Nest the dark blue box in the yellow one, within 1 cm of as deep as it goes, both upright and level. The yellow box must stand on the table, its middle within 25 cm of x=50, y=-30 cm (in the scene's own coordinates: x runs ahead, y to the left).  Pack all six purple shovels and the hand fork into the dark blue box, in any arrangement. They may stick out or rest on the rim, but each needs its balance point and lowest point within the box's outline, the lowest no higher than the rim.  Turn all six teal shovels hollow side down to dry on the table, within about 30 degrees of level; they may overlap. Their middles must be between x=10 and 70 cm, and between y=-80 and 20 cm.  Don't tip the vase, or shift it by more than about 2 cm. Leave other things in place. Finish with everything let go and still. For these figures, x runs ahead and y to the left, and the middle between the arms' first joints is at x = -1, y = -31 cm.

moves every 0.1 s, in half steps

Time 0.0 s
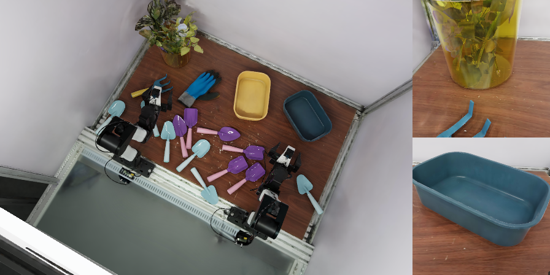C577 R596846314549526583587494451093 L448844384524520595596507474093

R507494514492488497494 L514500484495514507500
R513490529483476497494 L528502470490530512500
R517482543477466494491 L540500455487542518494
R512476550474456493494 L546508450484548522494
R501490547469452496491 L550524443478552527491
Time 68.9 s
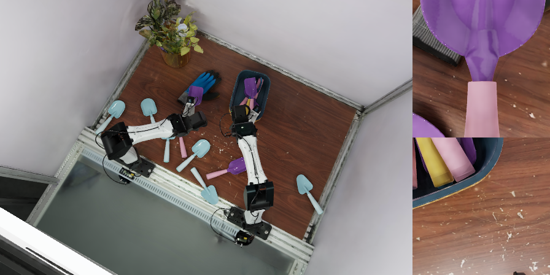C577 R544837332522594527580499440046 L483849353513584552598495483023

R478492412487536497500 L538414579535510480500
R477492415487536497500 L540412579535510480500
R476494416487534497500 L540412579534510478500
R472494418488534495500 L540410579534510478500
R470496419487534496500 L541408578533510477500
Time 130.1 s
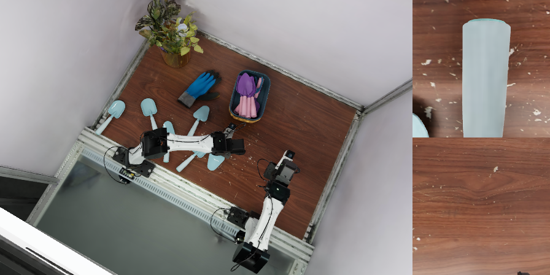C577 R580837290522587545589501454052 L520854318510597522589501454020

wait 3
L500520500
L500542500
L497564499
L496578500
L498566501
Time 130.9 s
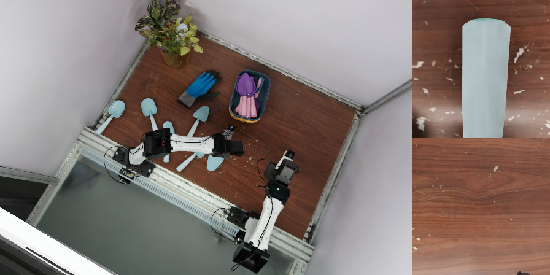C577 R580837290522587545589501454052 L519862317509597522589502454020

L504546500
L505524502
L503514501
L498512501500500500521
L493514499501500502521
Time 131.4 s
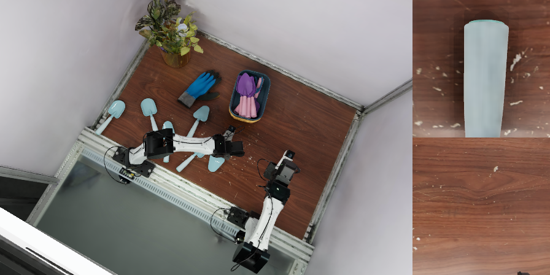C577 R580837290522587545589501454052 L521865318511597522589500454033

L491514500499500503514
L491514500
L491512500
L496508500
L498504501
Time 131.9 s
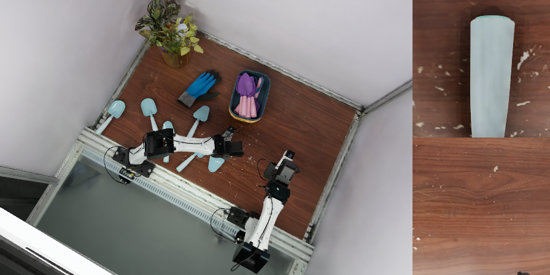C577 R580837290522587545589501454052 L520866317510597522589501454040

hold
L487460496500502500500
L475416490498504501500
L457406481498510501500
L446400473496514497500
L439416468496516496500
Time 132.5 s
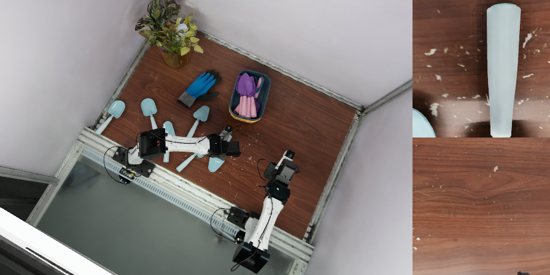C577 R580837290522587545589501454052 L515857316511597521587501451040

L425446466496516500500
L422464465496518504505
L427466465495518503505
L431462465496518500500
L432458467495518498500
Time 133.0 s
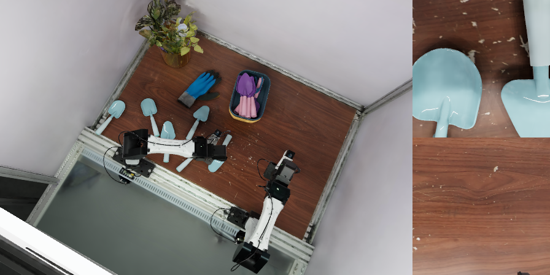C577 R580837290522587545589501454052 L500852310510598518582502442044

L432460467495518498500
L432462467496516500500
L429466466496516500500
L427466465494516501500
L445474476496512500500
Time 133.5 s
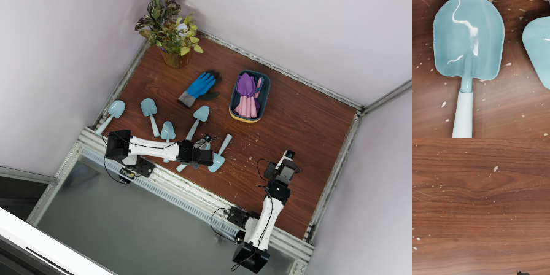C577 R580837290522587545589501454052 L488848304511598515576501435044

L452474480496512500505
L454478480496510502505
L451478478496512502500
L462480483496508500500
L467482488496506500500
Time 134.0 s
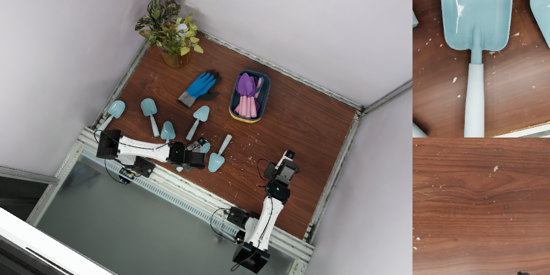C577 R580837290522587545589501454052 L481845301511598513572501431049

L470484488498506501500
L469484487498506501500
L469482487497506499500
L470482490
L471484492497504499500
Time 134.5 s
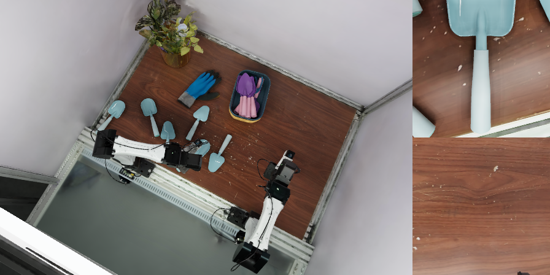C577 R580837290522587545589501454052 L477844299511599513570501428049

L472484489
L478486491497504499500
L483488493
L487490496
L489490496
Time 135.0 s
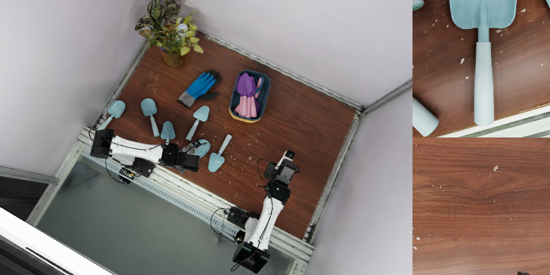C577 R580837290522587545589501454052 L475844299511599512569501427049

L489490496
L489488496
L491490496
L494496496
hold
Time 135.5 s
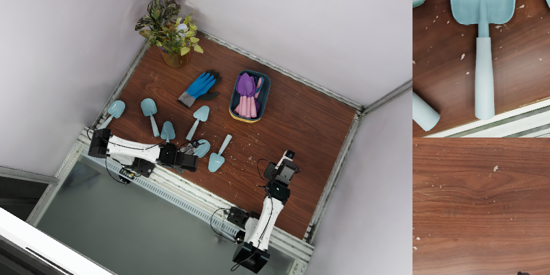C577 R580837290522587545589501454052 L474842298512599511568500427049

hold
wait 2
R481496507505498513500 L499520498
R461494515507494528500 L498542496
R443490524512492541500 L499558494
R435482531515492548500 L507558492498496496500
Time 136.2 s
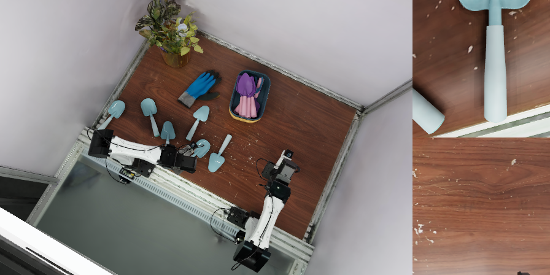C577 R575838291511588546589512456052 L470849298508599512567503426049

R429478533519492551500 L515558490498496492500
R427476532520490553500 L517560489498494492500
R424476532521490554500 L518562491498496492500
R422474532519490555500 L521562492498496492500
R423472534520490557500 L523562493500496491500
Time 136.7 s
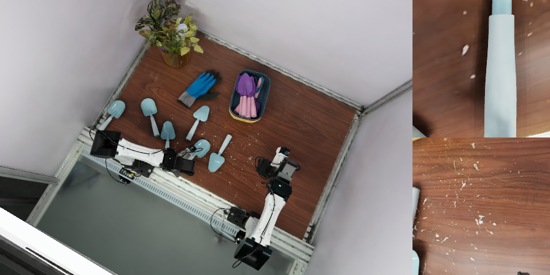C577 R563836296483583553583541462052 L469862297507599511568503427049

R423472534522490556500 L524562495500496491500
R424470536522490556500 L523548497500496491500
R423472534522488556500 L524534499500496491500
R421476533522488556500 L524516499500498491494
R420476532522486556500 L520508499499498494494
